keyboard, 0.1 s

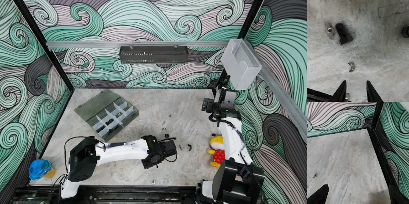R 320 621 506, 16 64 76, 98 0 -21, 92. L -17 800 273, -5 98 18, 91 -3 40, 31. Camera 866, -1 76 64, 100 1 0

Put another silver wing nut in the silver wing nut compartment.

L> d1 f3 x1
